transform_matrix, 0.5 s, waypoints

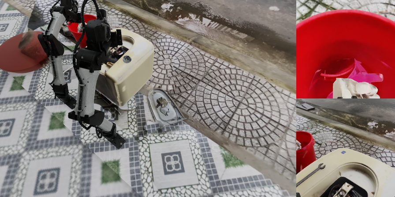R 314 -68 537, 79 57 -24, 58 -81 0, 90. L 505 522 272, 62 37 -69, 50 -86 0, 9. Camera -67 -585 983, 39 30 -87, 60 -80 0
right matrix: 0.199 0.585 0.786 0.314 0.138 -0.811 0.568 -0.068 0.970 -0.005 -0.242 0.537; gripper: 0.090
left matrix: 0.598 0.502 0.625 0.505 0.343 -0.865 0.367 0.522 0.724 -0.005 -0.689 0.272; gripper: 0.009

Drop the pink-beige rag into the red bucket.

right matrix: 0.203 0.584 0.786 0.313 0.136 -0.812 0.568 -0.068 0.970 -0.009 -0.244 0.536
left matrix: 0.594 0.501 0.630 0.505 0.344 -0.866 0.364 0.522 0.727 0.001 -0.686 0.272; gripper: 0.000
